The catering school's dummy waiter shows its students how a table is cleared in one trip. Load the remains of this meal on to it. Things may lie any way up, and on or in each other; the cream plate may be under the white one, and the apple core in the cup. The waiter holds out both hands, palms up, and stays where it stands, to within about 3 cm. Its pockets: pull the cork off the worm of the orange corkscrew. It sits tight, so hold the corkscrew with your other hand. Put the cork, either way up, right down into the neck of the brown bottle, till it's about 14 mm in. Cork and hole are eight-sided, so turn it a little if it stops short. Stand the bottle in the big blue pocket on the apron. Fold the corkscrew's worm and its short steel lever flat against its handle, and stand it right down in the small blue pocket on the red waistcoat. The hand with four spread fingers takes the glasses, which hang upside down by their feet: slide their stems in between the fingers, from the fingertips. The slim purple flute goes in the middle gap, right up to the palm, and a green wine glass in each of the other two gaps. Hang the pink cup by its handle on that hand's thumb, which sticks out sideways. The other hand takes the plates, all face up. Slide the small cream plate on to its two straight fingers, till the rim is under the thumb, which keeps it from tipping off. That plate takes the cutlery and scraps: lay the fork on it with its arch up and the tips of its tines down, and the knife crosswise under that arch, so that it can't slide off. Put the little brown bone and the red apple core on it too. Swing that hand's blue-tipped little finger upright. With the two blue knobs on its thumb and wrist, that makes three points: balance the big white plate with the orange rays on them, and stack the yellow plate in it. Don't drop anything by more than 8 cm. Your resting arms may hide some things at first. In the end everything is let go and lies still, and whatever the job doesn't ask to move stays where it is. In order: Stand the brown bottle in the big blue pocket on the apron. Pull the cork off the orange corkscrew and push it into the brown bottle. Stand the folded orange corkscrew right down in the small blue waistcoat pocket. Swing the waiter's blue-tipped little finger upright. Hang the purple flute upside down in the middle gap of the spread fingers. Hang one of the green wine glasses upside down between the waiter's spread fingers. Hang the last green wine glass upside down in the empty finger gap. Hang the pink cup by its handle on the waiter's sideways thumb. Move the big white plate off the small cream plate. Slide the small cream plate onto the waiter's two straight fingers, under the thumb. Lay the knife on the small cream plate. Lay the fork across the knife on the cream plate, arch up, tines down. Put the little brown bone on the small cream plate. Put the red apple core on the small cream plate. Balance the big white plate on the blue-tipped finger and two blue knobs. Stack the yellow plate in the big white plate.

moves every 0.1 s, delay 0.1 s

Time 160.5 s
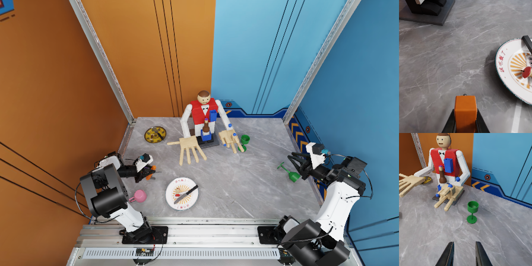C550 R600652346445524580583501556025 L441701353575557535542500409018

L492512501
L493513501
L493513501
L494513501
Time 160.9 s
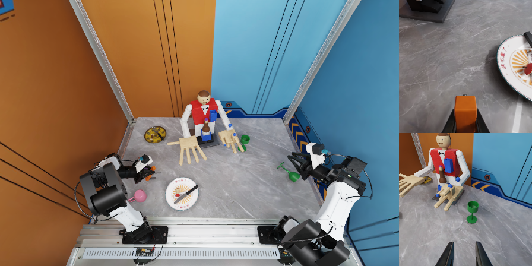C550 R600652346445524580583501556025 L440703353575557535542500409018

L494513501
L494514501498500508490
L494515501495500514490
L493515502492500520490
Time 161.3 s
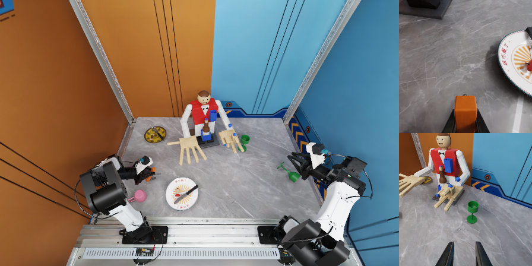C550 R600652346445524580583501556025 L439706353574559534542500409018

L493514502491499524490
L492510502493498520490
L490511502493497519490
L489512502493497520490
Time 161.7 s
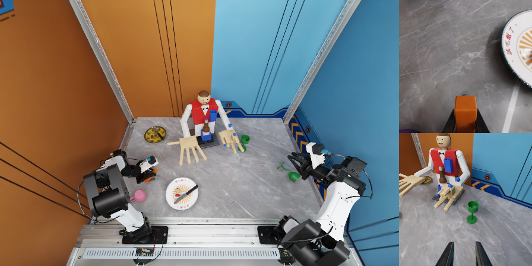C550 R600652346445524580583501556025 L440709353563573527540500408018

L490511503494497518490
L490510503494497519490
L488512503493497520490
L488511504494497519490
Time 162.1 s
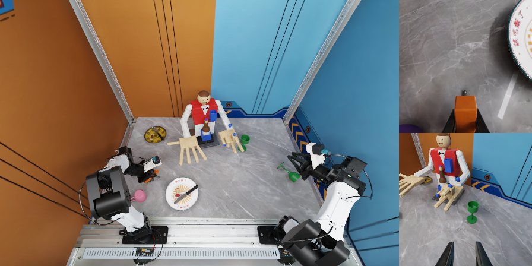C550 R600652346445524580583501556025 L440712352551583521540499408018

L488510505494497519490
L487509506495497519490
L488508507496497518490
L488508508496497518490
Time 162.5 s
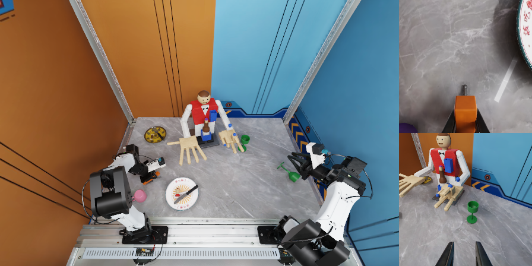C550 R600652346445524580583501556025 L440715351538591514540498408018

L488508508496497518490
L488508509496497517490
L488509509496497516490
L488510509496497515490
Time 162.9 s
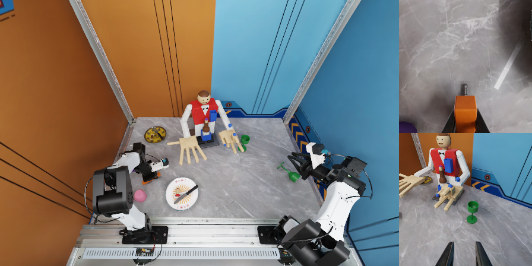C550 R600652346445524580583501556025 L440717351525596509540498408018

L488509508497498513490
L489509509498498512490
L489509509498498512490
L490509509498498512490
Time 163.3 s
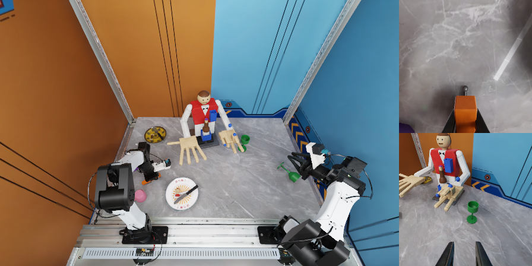C550 R600652346445524580583501556025 L439719351515599505540498408018

L490511509498498513490
L491512508497498514490
L491511508498498512490
L491509508496498516490
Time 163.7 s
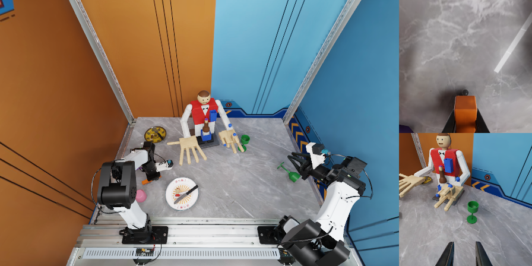C550 R600652346445524580583501556025 L439721351505600501540498409018

L492507508494498520490
L492505508495498517490
L491504506497498512490
L489505503499497508490
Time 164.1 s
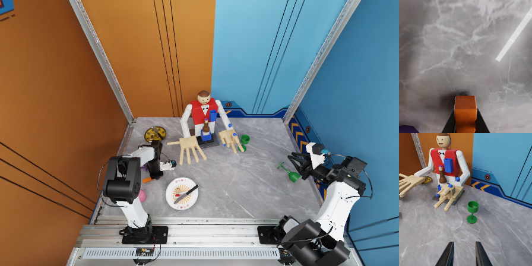C550 R600652346445524580583501556025 L440721353493600496540499408018

L490505503499498506490
L490505503499499506490
L490505503499499506490
L490505503499499506490
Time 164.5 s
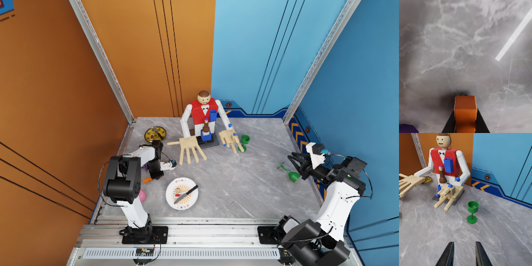C550 R600652346445524580583501556025 L440721353492600495541499409018

L490505503499499506490
L490505503499499506490
L490505503499499506490
L491505503500500505490
L491505503500500505490
L492505503500500504490
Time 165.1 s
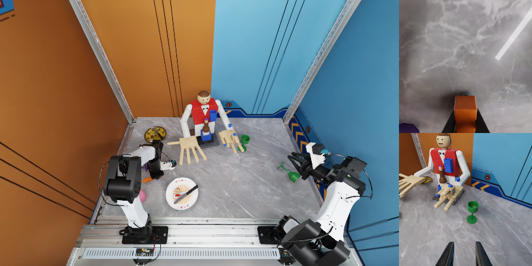C550 R600652346445524580583501556025 L440721353491599495542499409018

R485499502495495502500 L495491502500500503490
R470498504490490503500 L497476501500500501490
R469498504489490503500 L499472501
R472497504487491502500 L499463494503503499490
R473499504485493502500 L499458486506507499490
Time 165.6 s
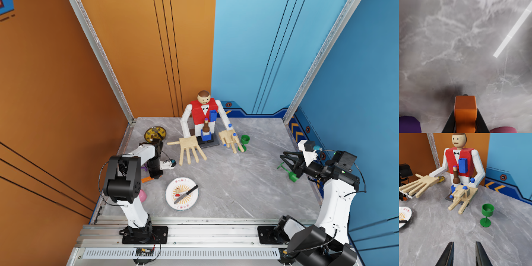C550 R591652346435526571575507566025 L439718352490599492541497409018

R473500504485493502500 L498457480506509498490
R472501502484493501521 L499464471506512499490
R474500503484495501521 L500473463505515500490
R472500503484494500512 L502477457505517500490
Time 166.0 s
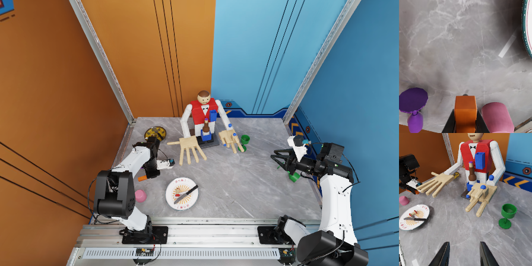C550 R580652347426532559566519573039 L439706346491600501535504406018

R482501503488497499500 L502482471504513500490
R481500503488497499500 L504485473505514501490
R476500503486496499500 L506489470505516501490
R472499502486494499500 L507490465506517502490
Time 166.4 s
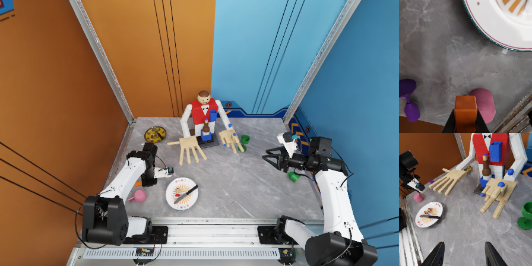C550 R571652346420537548559529575046 L440701335491599506523508403018

R467499502485493499500 L507488466508518503490
R466500503484494498500 L507490468508519504490
R468500503486494498500 L505494473506517504490
R468499504486495497500 L504495477507516504490
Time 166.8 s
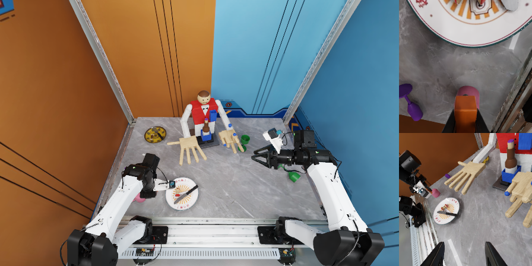C550 R558652345414542531548542577046 L443698324493599515504515401018

R466499504486495497500 L504495481507516504490
R466499504487494497500 L505495484508516504490
R464500503487494497500 L505493489508515503490
R463501504487495496500 L506491493509515503490
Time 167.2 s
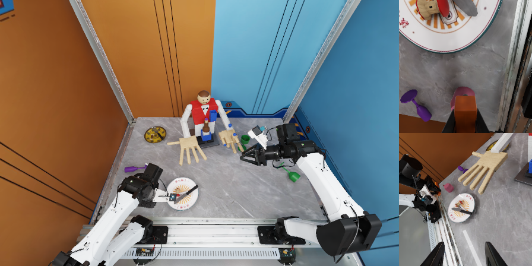C550 R546653344412545514540553575046 L446696317494597523486521403018

R462501502487494496500 L506490496509514503490
R461501503487494496500 L509487500510514502490
R461503503487494496500 L511484504510514502490
R461504501487494496500 L513482507511513501490
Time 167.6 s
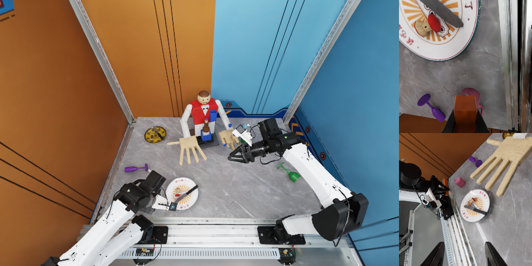C550 R532654343412548498533564570046 L449694314497595530468527409018

R460505499487493496500 L518475512512513499490
R459505498487493496500 L522468516514513497490
R461505498488493496500 L523467517514512497490
R475503499491496497500 L528466519514513497490
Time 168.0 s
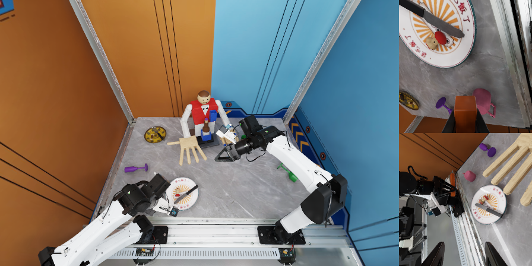C550 R519656342415549482528572563046 L454689314501593536453532418018

R488500501495499498500 L533466520514514498490
R497497501 L533465521514513497490
R498495502 L538465523514513496490
R498495503 L540465523515512495490
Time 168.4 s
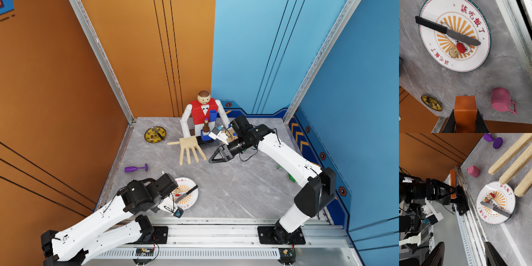C550 R514658341416549477528576559046 L463682317506591541440536428018

R498495503 L545464523515514495490
R498495504 L534470520513510495490
R498495504 L536471519513509495490
R499497504 L539472518513510495490
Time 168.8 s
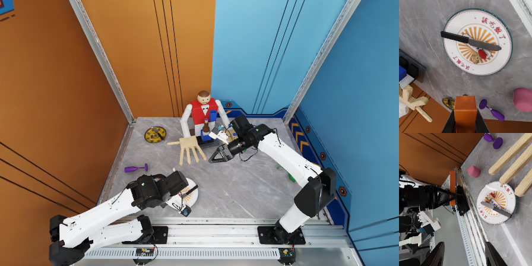C550 R514657341416549477528576559046 L473677320510588545431539439018

R499499502 L548470519514513495490
R499500502 L539473518513509494490
R498499502 L541474517513509494490
R499499503 L544475516513510495490
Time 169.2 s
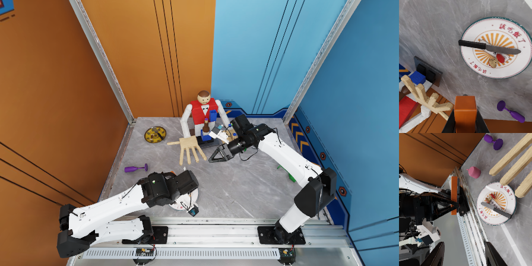C550 R514656341416549477528576559046 L483674322515586549424541450018

R499499503 L550475516513511495490
R499499503 L543477516512509494490
R498499503 L538478514512508494490
R498499503 L534480512512507494490
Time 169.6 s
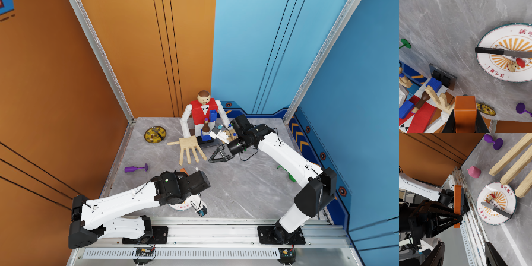C550 R514656341416549477528576559046 L494673324518584552418542461018

R499500503 L534481511511506494490
R499502502 L531481511510505494490
R499502502 L527480511510504493490
R499502502 L524480510509503493490
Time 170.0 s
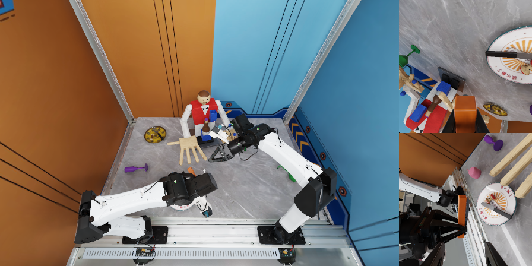C550 R514656341416549477528576559046 L501673324520582554415542469018

R499502502 L522480509509503493490
R499502502 L522481509508503493490
R499502502 L522481509508502493490
R499502502 L522481510508502493490
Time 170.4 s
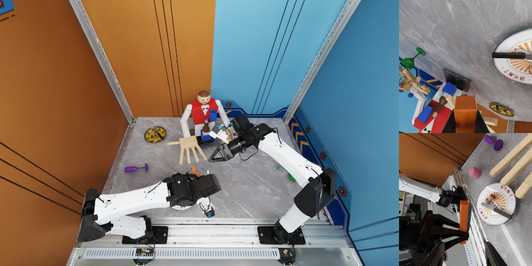C550 R514656341416549477528576559046 L504673325522581555413542473018

R499502502 L519480509507502493490
R499502502 L516480509507501493490
R499502503 L513480508506500492490
R499502502 L513480508506500492490
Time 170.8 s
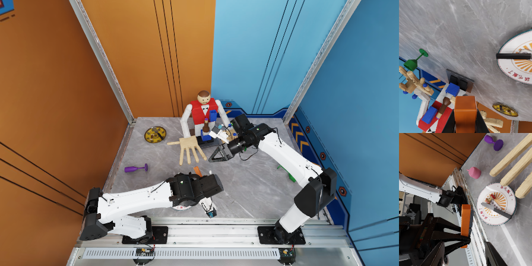C550 R514656341416549477528576559046 L507673325523580556413542475018

R499501502 L512481508506500493490
L512481508506500493490
L512481508506500493490
L512481508506500493490
L512481508506500493490
L512481508506500493490
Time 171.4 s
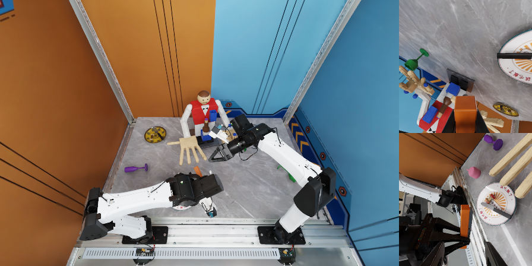C550 R514656341416549477528576559046 L507673325523580556413543475018

L510484507505500493490
L507490504503500495490
L503495502
L501497501
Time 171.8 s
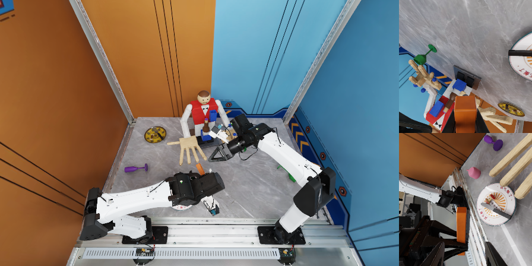C550 R514656342416549477528576559046 L510669327527576559415548478018

L500497501
L500497501
L500497501
L500497501
L500497501
L500497501
L500498500
L499498500
L499498500
L499498500
L499498500
L499498500
R490506496499498497500 L499498500
R481510492497497495500 L499498500
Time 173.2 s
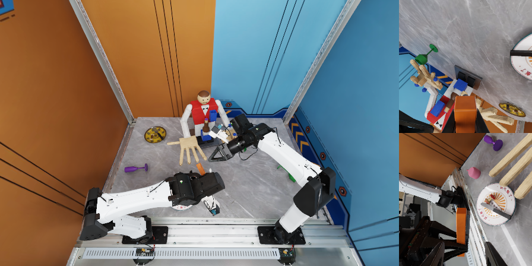C550 R514656342416549477528575559046 L510669327528576559415548478018

R481511492497497494500
R482512491496499495500
R486510494497500496500
R486509495498501497500
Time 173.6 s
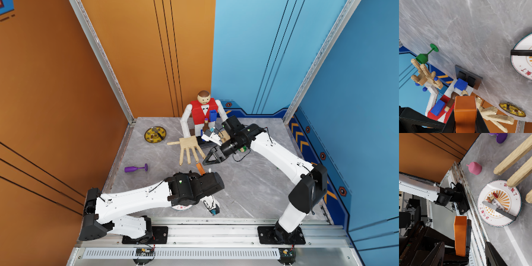C550 R508659339420553473529575559046 L510668327528575559416549478018

R489508496
R490508497
R492508498
R492510497
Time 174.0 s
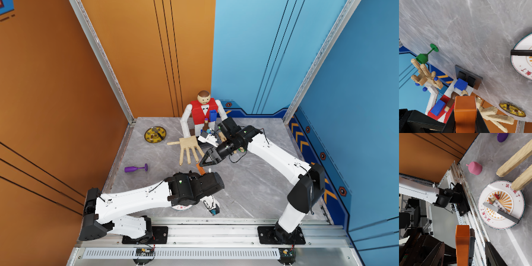C550 R504660338420554473530575559046 L510668327528575559416549478018

R492512496
R493514495
R493514496
R495512497
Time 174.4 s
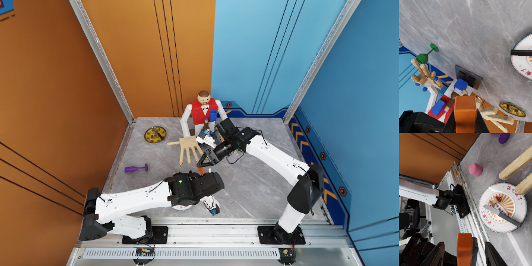C550 R502661338420554473530575559046 L510668327528575559416549478018

R497510497
R499509498
R500509497
R500509497
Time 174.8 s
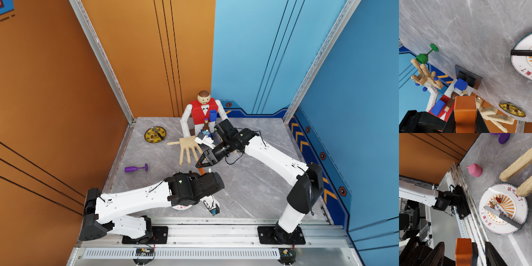C550 R500662338420553473530575559046 L510668327528575559416549478018

R501509497
R501509497
R501509497
R501509497
R501509497
R500507497
R500504498
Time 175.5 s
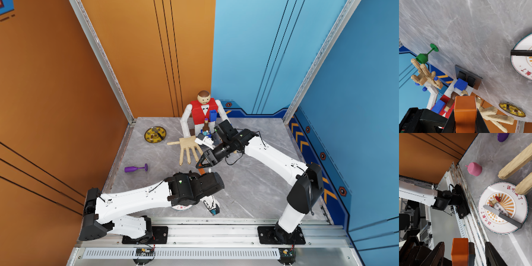C550 R501663337420554473531575558046 L510668327528575559416549478018

R499502499
hold
hold
hold
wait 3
